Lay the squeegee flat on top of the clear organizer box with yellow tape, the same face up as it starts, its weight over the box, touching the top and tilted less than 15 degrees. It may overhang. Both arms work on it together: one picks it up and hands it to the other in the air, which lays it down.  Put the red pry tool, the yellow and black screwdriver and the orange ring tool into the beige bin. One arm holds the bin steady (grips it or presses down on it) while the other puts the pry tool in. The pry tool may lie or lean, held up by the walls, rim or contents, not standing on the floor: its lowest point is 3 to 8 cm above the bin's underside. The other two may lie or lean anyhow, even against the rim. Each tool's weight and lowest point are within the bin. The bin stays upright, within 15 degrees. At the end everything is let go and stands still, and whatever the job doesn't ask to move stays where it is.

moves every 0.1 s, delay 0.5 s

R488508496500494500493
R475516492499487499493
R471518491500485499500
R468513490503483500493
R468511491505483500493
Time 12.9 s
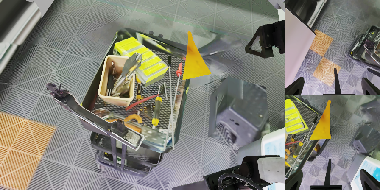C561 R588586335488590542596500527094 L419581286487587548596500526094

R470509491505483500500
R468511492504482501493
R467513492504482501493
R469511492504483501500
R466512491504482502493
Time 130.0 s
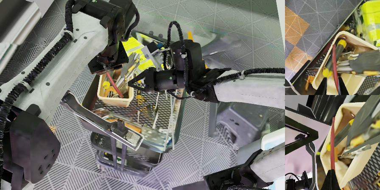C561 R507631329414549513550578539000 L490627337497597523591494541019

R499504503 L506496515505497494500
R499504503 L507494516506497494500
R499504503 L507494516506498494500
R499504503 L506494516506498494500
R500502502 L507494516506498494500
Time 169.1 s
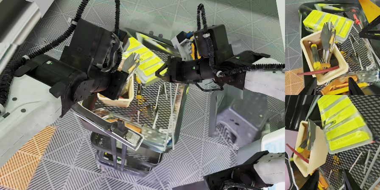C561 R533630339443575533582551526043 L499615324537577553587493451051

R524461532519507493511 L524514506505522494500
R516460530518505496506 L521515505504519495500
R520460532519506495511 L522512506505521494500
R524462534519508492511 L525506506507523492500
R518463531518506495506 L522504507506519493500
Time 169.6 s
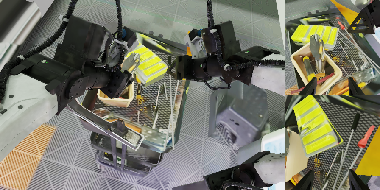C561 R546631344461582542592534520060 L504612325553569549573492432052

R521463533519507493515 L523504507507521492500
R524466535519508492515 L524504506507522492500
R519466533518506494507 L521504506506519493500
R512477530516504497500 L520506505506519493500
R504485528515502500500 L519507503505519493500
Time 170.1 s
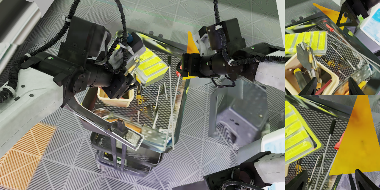C561 R557631349480585549598516512078 L509615325566565539556492418052

R500492527514502501500 L519507503504519493500
R498492525514501503500 L515510501502515494500
R495487523514500504500 L511516498500512496500
R492480523514499506500 L509522497498509497500
R491477524514499507500 L508525498497507497500
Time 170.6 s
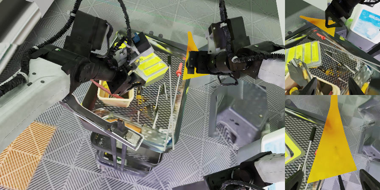C561 R568631353497583555600500505093 L515614327576558529538496408052

R491477522514499507500 L507525499497506497500
R491478522513499506500 L506524500497506497500
R491478521513499506500 L506525500498505497500
R491478521513499506500 L506527500498505497500
R490478521513499506500 L506525500498505497500
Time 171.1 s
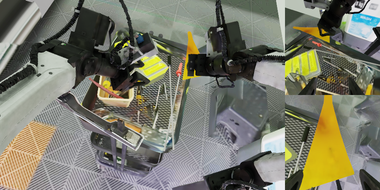C561 R570635354501583556600496503093 L518614328582553522525501403052

R490478521513499507500 L505524498497504498500
R490478521513498507500 L504524498496504498500
R490478521513498507500 L504522497496503498500
R490478520513498507500 L504522497495503498500
R490479520512499507500 L504522498495503498500
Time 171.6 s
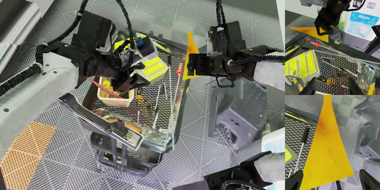C561 R570635354502583556600496503093 L519616328583552520522502402052

R490479520512499507500 L504522497495503498500
R490478520512499507500 L503522497495503498500
R490479520512499507500 L503521497495502498500
R490479520512499507500 L503522498495502498500
R490478520512499507500 L503522498495502498500
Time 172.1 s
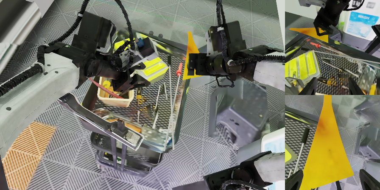C561 R570634354502582557600496503093 L519617328583552519521503402052

R490479520512499507500 L503522497495502498500
R490478520512499507500 L503522497495502499500
R490479520512499507500 L503522497495502499500
R490479520512499507500 L503521497495502499500
R490479520512499507500 L503521497495502499500
R490479520512499507500 L503522497495502499500
R490479520512499507500 L503522497495502499500
R490479519512499507500 L503522497495502499500
R491481517511499506500 L503521497495502498500
R491483513509498505500 L503522497495502499500
R492485511508498505500 L503519497495502499500
R493486510507498504500 L503515498496502498500
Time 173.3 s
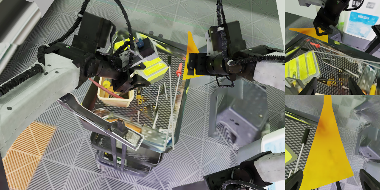C561 R570634355501582557600496503093 L520617329583552519521503402052

R493486509507498504500 L503513498497502498500
R493487509507498504500 L503513498497502498500
R493487509507499504500 L503514498497502499500
R493487509506499504500 L502514498496502499500
R493487508506499504500 L502514498496502499500
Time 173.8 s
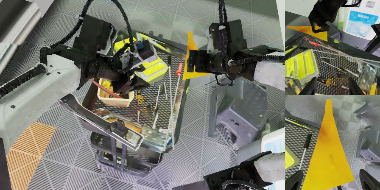C561 R569633357500579561600498502093 L520619328583552518521501402052

R493487508506499504500 L503514498496502499500
R493487508506499504500 L502513498497502499500
R493487508506499504500 L502512498497502499500
R493487508506499504500 L502512498497502499500
R494488508506499504500 L502512498497502499500
R494489507505499504500 L502512498496502499500
R496491504504499503500 L502512498496502499500
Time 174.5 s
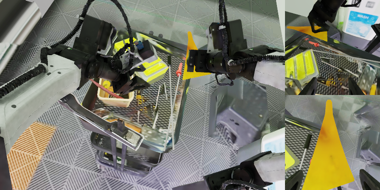C561 R569632357500579561600498503093 L520619328584552518520501402052

R497492503503499502500 L502511498497501499500
R497493502503499502500 L502508498
R498493502502499502500 L502507498
R498493501 L502507498
R498493501 L502507498
R499493501 L502507498
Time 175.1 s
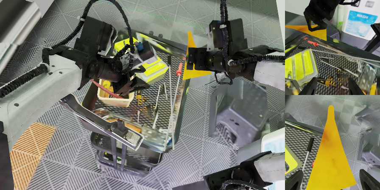C561 R568631359498577564600500503093 L520621328584552517520500402052

R499493501 L501506498
R499493501 L501505499
R499493501 L501504499
R499493501 L501502500
R499494501 L501502500
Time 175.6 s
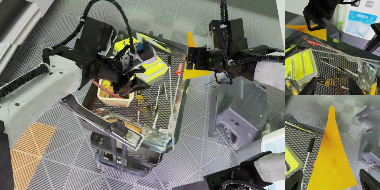C561 R568631359498577564600500503093 L520621328584552517519500402052

R499496501 L500502499
R500498501 L501502499
R500498501 L500502499
R500498501 L501502500
R500498501 L500502500
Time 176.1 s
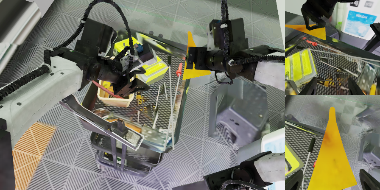C561 R568630359497577564600501504093 L520622328584552516519500402052

R500498501
R500498501
R500498501 L500502500
R500499501 L500502500
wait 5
R498500504
R497501506501499501500
R496501507
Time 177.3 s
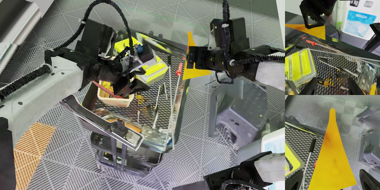C561 R568629359496576565600502504093 L520623328584552516519499402052

R496503509501498502500
R495505510
R496506510
R496508511
R496508512499499501500
R496506513
R496506513
R496507513
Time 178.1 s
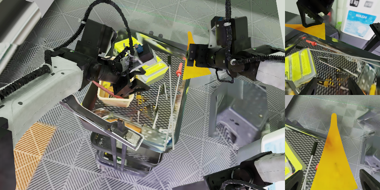C561 R567628361494574567600504505093 L520623328584552516519499402052

R496507512
R497509511
R497510511
R497510510
R497511511500500500500
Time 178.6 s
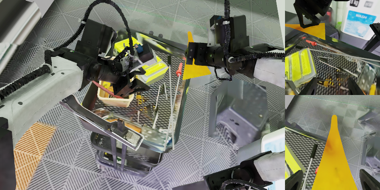C561 R567629364493574567600504505093 L520623328584552516519499402052

R497511511
R497510510
R498512510
R498513510
R498513509
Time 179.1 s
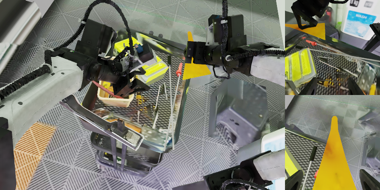C561 R567631366493574567600505506093 L520623328584552516519499402052

R497513509
R497512510
R497511509
R497511509
R497510510
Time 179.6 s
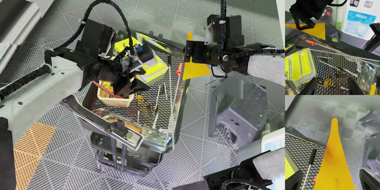C561 R567633368493573568600505505093 L520623328584552516519499402052

R497512511
R497513511
R499513508498500499500
R500513504498500498500
R502513502498501497500
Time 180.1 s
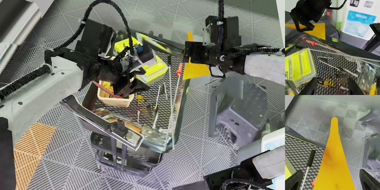C561 R566635370493573568600505505093 L520623328584552516519499402052

R503514500497501497500
R504517498496501497500
R504517498496501497500
R504517498496501497500
R504517498496501497500
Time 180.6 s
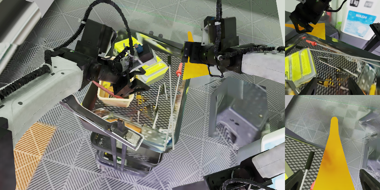C561 R566637371493573568600504505093 L520623328584552516519499402052

R504517498496502497500
R504515498496502497500
R504509498498501498500
R503505499
R503505499
R503505498
R502505498
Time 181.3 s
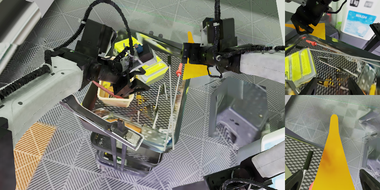C561 R567639371494575566600503505093 L520623328584552516519499402052

R502505498
R502505498
R502505498
R502505498
R503505498
R502505498
R502505498
R501504499
R501504499
R501504499
R501504499
R501504499
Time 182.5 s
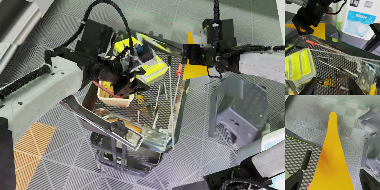C561 R567640371495575566600502505093 L520623328584552516519499402052

R501504499
R501503499
R501503499
R501502499
R501502499
R501503498499501499495
R500503497499501499495
R500503497499501500492
R499502497499500500492
R499502498500500500492
R498501498500500500492
R498500498500500500492
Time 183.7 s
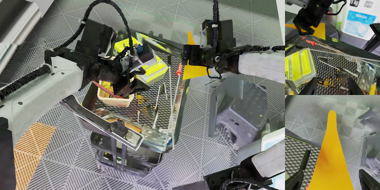C561 R568641371496575566600502504090 L520623328584552516519499402052

R498500499500500500492
R498500499500500500495
R498500499500500500495
R498492499500500500506
R498485499
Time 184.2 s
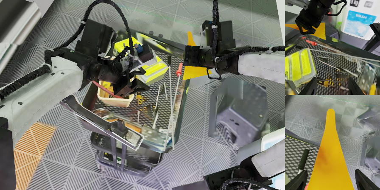C561 R568641370496576565600501504078 L520623328584552516519499402052

R499478499
R499470499
R498458497500497501500
R497446497502495501500
R493450492503487502500
R491460487503479503500
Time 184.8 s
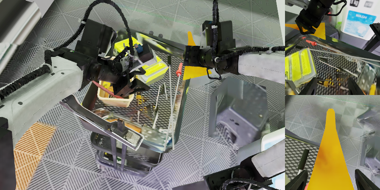C561 R568641370497576565600501504078 L520623328584552516519499402052

R490474481501474502500
R489483477500471502500
R486488474499469502500
R485489472499468502500
R484486473500468503500
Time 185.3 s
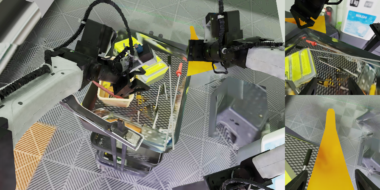C561 R568631369493576565599499511078 L520623328584552516519499402052

R484485472500467503500
R484485471500467504500
R484486470500467504500
R483484470500467504500
R482482470501466504500
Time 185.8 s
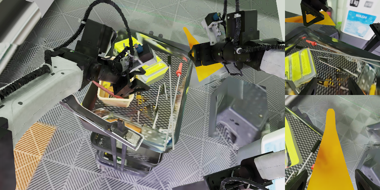C561 R567629364477577560593499538078 L520623328584552516519499402052

R482479470501466505500
R483476473502467506500
R483475474502467506500
R483478473501467506500
R484482471499467506500
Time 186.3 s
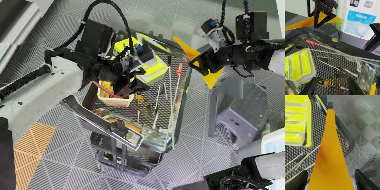C561 R565630357459578547575500567078 L520623328584552516519499402052

R485485470498467506500
R486485468497468506500
R485484467497468506500
R486483468496470507500
R487483469496473507500
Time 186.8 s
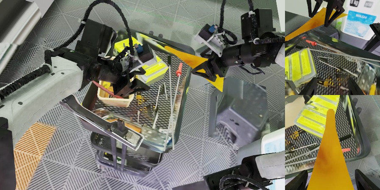C561 R562627349444578529543497590078 L520623328584552516519499402052

R488484470495477507500
R489484474495484507500
R489484476494486507500
R488483477494486507500
R488483477494485507500
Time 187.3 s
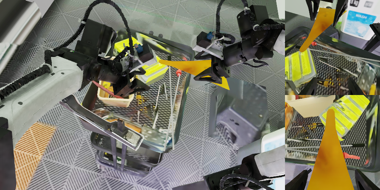C561 R560626344439579511513496599078 L520623328584552516519499402052

R488483476494485507500
R488483478493488508500
R488483480493492508500
R489483483493496508500
R489483484493497507500
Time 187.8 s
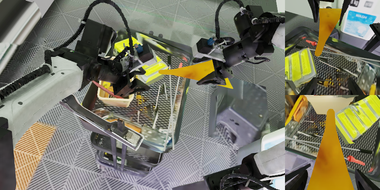C561 R560626340439579500494496600078 L520623328584552516519499402052

R489483485493498507500
R489483485493498507500
R490483486493499507500
R490483486493499507500
R490483486493499507500
